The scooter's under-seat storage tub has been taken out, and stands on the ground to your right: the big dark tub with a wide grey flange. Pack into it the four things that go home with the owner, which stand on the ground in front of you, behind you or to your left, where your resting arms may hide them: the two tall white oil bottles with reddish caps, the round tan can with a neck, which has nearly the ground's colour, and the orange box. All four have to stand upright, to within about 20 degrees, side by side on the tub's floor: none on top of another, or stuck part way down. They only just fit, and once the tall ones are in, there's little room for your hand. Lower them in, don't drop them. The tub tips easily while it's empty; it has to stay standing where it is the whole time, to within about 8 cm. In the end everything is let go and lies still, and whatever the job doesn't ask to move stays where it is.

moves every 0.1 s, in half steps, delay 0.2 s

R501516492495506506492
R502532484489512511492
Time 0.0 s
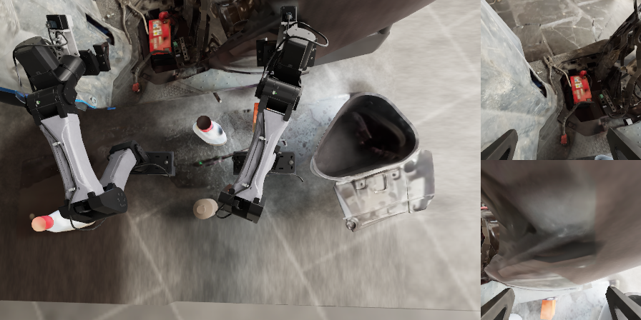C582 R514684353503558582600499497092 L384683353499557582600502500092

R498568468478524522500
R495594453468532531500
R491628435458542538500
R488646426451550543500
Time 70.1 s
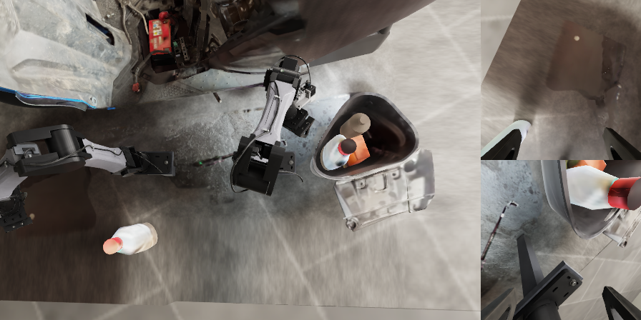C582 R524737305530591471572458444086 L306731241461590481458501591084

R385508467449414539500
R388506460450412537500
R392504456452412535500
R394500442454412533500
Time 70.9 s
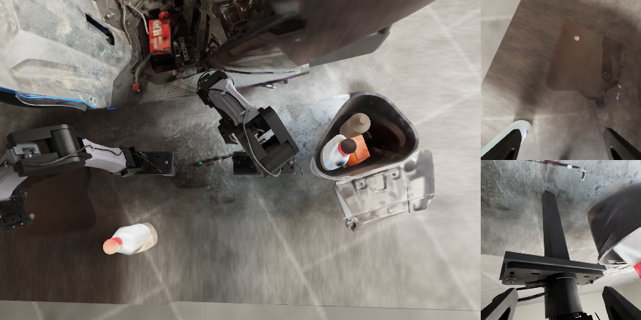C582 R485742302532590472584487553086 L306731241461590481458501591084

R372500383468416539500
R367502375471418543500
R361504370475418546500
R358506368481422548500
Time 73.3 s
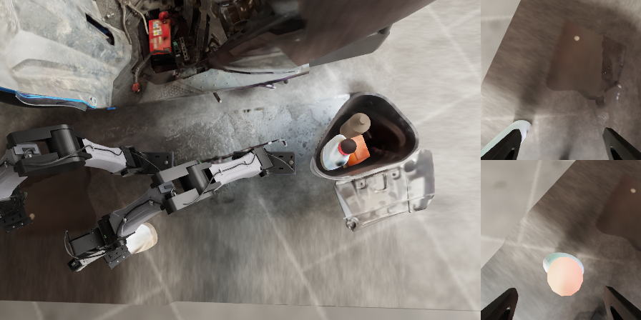C582 R373741213453582467438496579086 L306731241460590481458501591084

R482518482497494508500
R486516484497494506500
R491508487498496504500
R495500491
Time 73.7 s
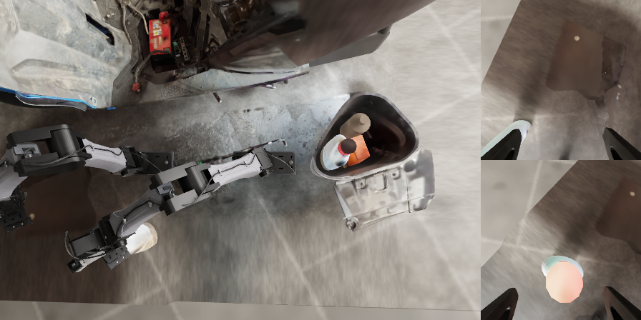C582 R372743212452581466438495578086 L306731241460590481458501591084

R497494494
R496494498
R500498500
hold
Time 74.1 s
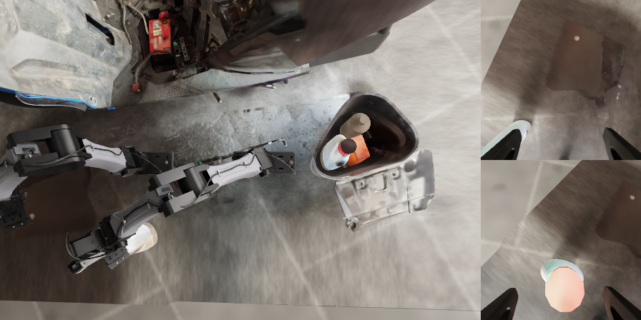C582 R370743211450580465437494577086 L306731241460590481458501591084

R502502500
R502504500
R502502500
R504504502
R504504500
R504504500
R502504502
R502504502
R496512504500500502500
R489522507499500508500
R489548509499500508500
R494574513
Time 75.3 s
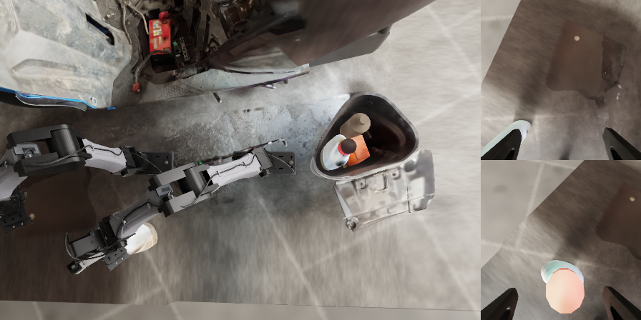C582 R370743210450579465437494577086 L306731241460590481458501591084

R498578514
R500570514502500500500
R498546514
R496530516500502502500
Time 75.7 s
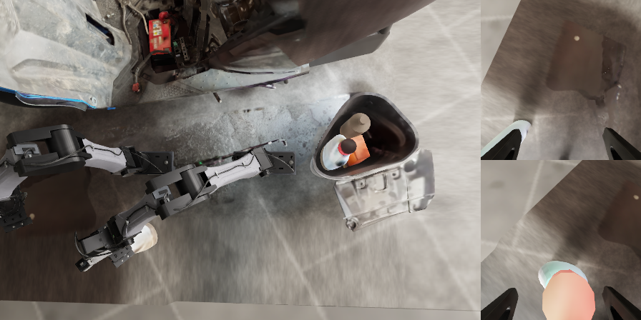C582 R371753210450579464436494577086 L306731241460590481458501591084

R498518516
R498516516
R500516516
R500514516
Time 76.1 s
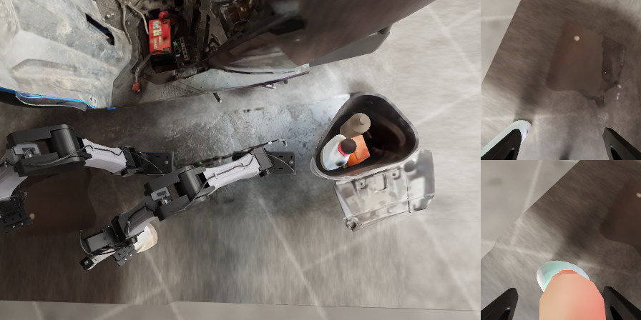C582 R371756210449578464436493576086 L306731241460590481458501591084

R502516516
R502516516
R500514514
R499506508
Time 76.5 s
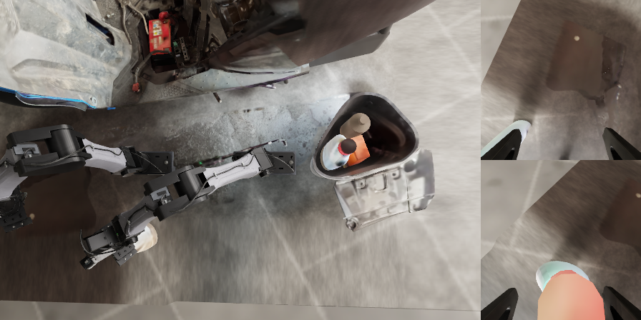C582 R371757211449578464436494577086 L306731241460590481458501591084

hold
hold
hold
hold
